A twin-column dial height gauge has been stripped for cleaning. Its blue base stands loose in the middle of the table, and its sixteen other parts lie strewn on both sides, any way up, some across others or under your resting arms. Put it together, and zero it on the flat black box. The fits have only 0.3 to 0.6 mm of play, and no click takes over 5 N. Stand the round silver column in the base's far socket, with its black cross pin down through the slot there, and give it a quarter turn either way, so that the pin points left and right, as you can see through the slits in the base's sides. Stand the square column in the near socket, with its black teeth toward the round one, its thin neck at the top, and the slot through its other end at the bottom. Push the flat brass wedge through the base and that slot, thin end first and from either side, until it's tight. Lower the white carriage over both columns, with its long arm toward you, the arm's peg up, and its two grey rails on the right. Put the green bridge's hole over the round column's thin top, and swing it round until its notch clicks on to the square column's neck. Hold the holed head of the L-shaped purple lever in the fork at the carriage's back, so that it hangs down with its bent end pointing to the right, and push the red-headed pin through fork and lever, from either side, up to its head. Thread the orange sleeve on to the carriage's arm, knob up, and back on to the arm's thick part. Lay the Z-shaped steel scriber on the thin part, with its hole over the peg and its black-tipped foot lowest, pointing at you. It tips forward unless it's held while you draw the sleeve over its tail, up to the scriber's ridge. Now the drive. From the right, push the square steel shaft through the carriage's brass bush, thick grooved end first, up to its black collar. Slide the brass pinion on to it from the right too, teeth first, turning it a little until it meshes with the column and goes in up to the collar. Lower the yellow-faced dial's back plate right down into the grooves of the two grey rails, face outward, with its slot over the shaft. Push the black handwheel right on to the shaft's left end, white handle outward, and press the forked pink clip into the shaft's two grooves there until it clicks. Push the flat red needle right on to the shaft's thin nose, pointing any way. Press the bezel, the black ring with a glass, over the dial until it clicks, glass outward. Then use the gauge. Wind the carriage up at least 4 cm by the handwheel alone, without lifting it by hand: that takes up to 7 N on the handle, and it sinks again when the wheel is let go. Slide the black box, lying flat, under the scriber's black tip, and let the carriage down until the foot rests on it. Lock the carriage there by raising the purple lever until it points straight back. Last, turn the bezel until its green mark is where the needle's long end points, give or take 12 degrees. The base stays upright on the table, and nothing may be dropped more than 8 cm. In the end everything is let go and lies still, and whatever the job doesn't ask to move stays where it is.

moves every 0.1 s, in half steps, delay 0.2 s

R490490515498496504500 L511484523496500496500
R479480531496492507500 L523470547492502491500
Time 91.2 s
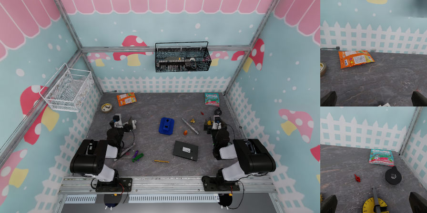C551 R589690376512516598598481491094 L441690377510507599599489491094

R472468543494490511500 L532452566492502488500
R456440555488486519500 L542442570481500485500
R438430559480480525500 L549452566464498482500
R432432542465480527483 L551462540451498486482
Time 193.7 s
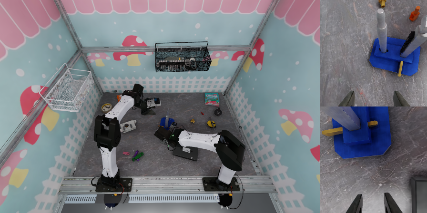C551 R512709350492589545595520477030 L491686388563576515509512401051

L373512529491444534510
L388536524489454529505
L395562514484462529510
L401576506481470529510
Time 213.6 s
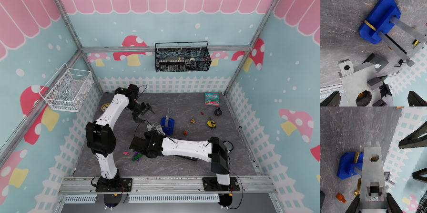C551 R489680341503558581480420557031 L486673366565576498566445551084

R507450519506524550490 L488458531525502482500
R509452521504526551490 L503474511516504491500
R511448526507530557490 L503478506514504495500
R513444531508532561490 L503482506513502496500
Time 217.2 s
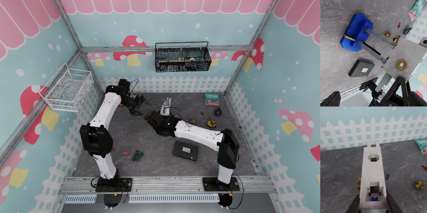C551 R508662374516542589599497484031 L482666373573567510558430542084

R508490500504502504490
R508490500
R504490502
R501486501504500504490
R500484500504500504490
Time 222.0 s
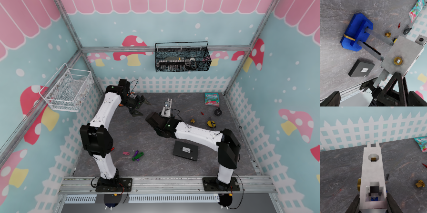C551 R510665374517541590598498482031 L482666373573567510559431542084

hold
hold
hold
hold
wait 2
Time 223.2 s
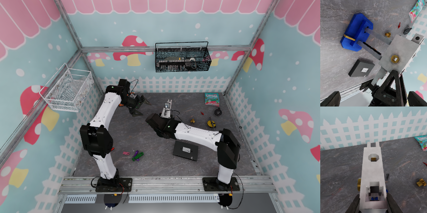C551 R510669374517541589598498482031 L482666373573567510559431542084

R499542501
R499542501
R499542501
R499542501
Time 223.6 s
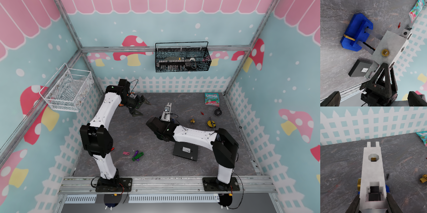C551 R510677374517541589598499482031 L482666373573567510559431542084

R499542501
R499542501
R499542501
R500542500
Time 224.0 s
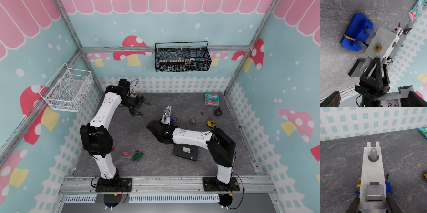C551 R510684374517541589598499482031 L482666373573567510559431542084

R500544500
R500540500
R499536501
R499530501
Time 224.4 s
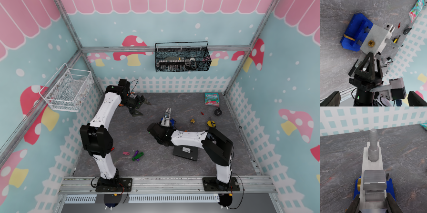C551 R510692374517541590598499482031 L482666373573567510559431542084

R500518500
R501514501
R501512501
R501516501
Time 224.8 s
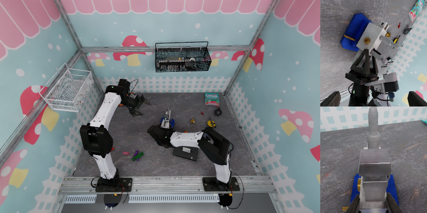C551 R510695374517541590598499482031 L482666373573567510559431542084

R501520501
R501520501
R500514500
R501508501
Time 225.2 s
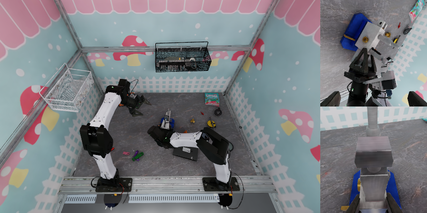C551 R510698374517541590598499482031 L482666373573567510559431542084

R501508501
R501506501
R501508501
R501508501
R501506501
R500506500
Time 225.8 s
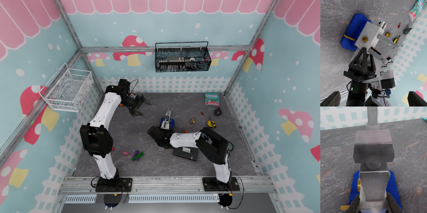C551 R510698374517541590598499482031 L482666373573567510559431542084

R500506500
R501506501
R501506501
R500506500
R500506500
R499504499 L503514477508512509500
R496500496500498500490 L508528456517522515500
R496500496500498500514 L506542437523530522500
R497502497500498500512 L505538427529536525500
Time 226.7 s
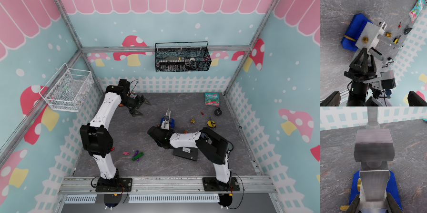C551 R510698374517540590598499482031 L482668371572569508562432539084

R492490469499498499509 L499532432536538524496
R486478439 L495534436536538524500
R489476442 L493528457528526518500
R500452436502496487500 L493528463526526516489
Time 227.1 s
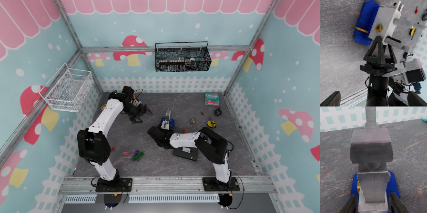C551 R510699373518539590598500480042 L483676359564577503575436519081

R520424443506496478500 L490532463526526516489
R528414451509498478500 L491532459522524515494
R545408455508496471500 L491532456522526515489
R558414459505496462500 L488532459525528515489
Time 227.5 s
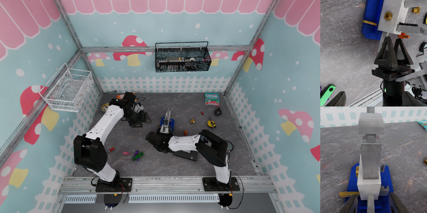C551 R511694366520536591598494481042 L482681352558581502581442503071

R562426464500496459500 L487532460522526515494
R564448489488496470500 L487534460522526515489
R568472510476498481500 L487534460522528515489
R576492525468498486500 L486538459522528515494
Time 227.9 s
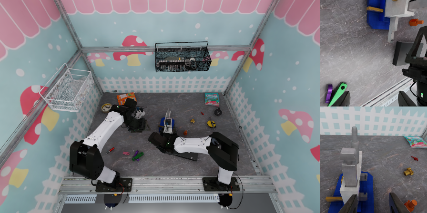C551 R518685363525531592596481481042 L480686345553585502585448488056

R573512536459496500500 L481542454524532516489
R560526534453490511500 L477548450525534518489
R533524518460486513500 L483538461521528513494
R526526516460484522500 L480542461521530516492
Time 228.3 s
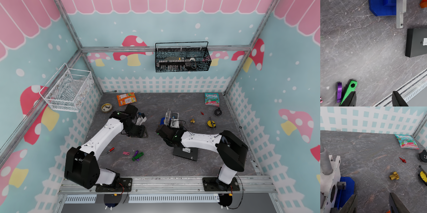C551 R531687372531542585595477477042 L477693337546589502585457471040

R528526518458482529500 L477548458524534516492
R517516509465484525500 L480542464519526515495
R504504496475486518500 L476544463519528515500
R482496481486484511500 L477542470522530515500
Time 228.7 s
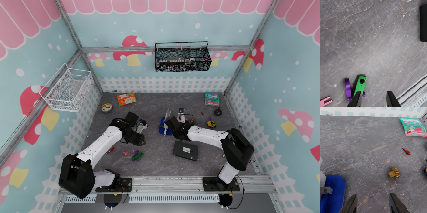C551 R540692379526558577596484479042 L474701329539592502582466455032

R472490474490482507500 L480540470518526513500
R478486477491486505500 L480536473515524513500
R481484477493486504500 L481532480515520510500
R485486481496490504500 L481536477512520510500
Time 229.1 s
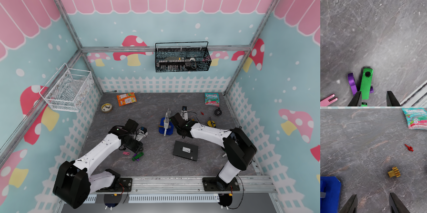C551 R540693379522562575597486483042 L471706324533594504577475442032

R492490488497494503500 L486526483510514507500
R497500494 L489520488508512506500
R500504497 L490520490508510506500
L489522486508510506500
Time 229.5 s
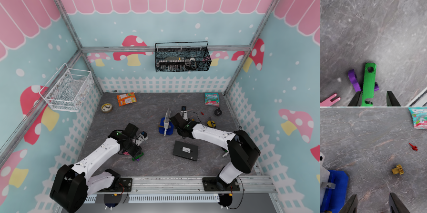C551 R538691376518564575598488487042 L468710322530595505573480435032

L488522484507510504500
L488520487507510504500
L489520488507510504500
L490518487507508504500
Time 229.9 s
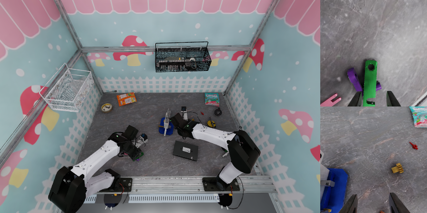C551 R538691376518564574598487488042 L467712320527596506570484431032

L493514490506506503500
L495510494
L497508497
L497510497
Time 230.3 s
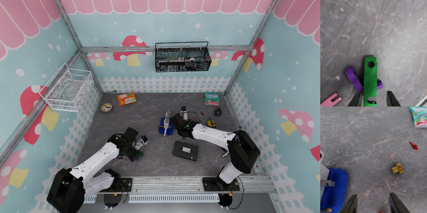C551 R538691376518564574598487488042 L466713319526596507568486428032

L496510496
L496510496
L497506494
L500502500
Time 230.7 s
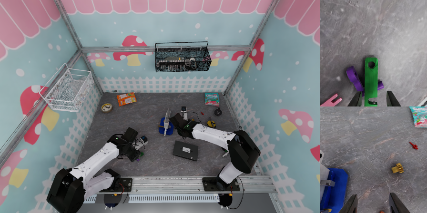C551 R538691376518564574598487488042 L465714318526596507568487428032

hold
hold
hold
hold
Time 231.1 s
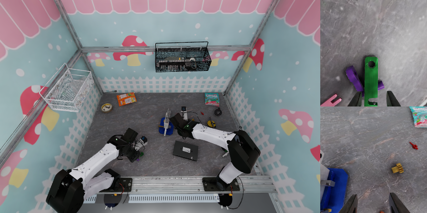C551 R538691376518564574598487488042 L465714319526596508568488428032

L500504503503500500500
L501506510
L502506514506502500500
L504502513
L501502507
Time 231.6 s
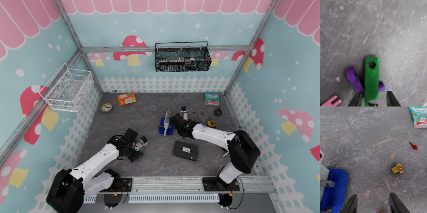C551 R538691376518564575598487487042 L466715319526596509568488427032

L500504503
hold
hold
L503514503
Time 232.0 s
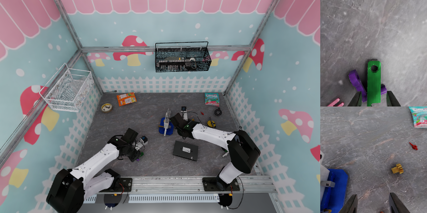C551 R538691376518564575598487487042 L466715320526596510567489427032

L506522503
L506526503
L508520506
L508516509
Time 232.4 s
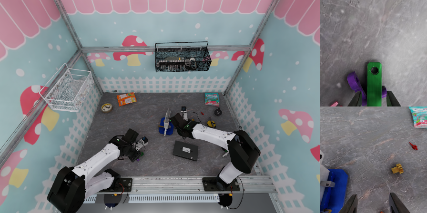C551 R538691376518564575598487487042 L466718320525596509567489426032

L508514509
L507516507
L508516506
L507512504
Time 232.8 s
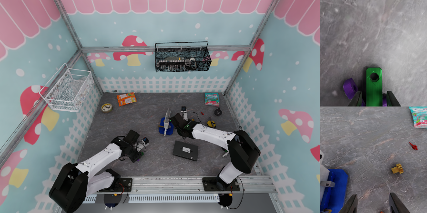C551 R538691376518564575598487487042 L467721321526596509566490426032

L503508503
L501502504
hold
hold
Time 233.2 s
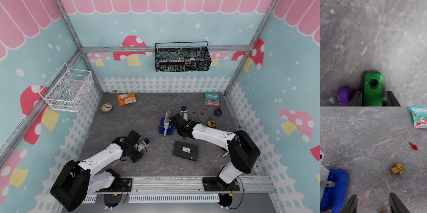C551 R538691376518564575598487487042 L468722321526596510566490425032

L500502500499494499477
L500502500499496499477
L500502500500496500488
L499500499500498500490
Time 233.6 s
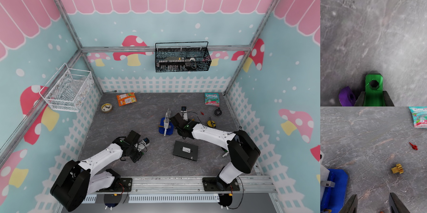C551 R538691376518564575598487487042 L468722321526596510566490426020

L499500499500498500490
L499500499500500500490
hold
hold
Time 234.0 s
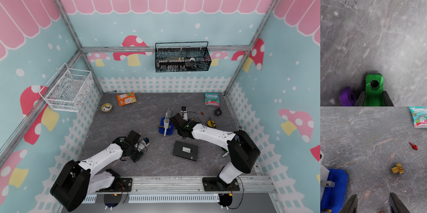C551 R538691376518564575598487487042 L468722321526596511567490427020

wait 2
R482476473507494507500 L500476497
R462450445514486515500 L500450497
R454428420521482522500 L508422523503496500490
R461412410525484529500 L523400553510490499490
R479420423523488530500 L528406570511486497490
R491436432518492527500 L526424569510484499490
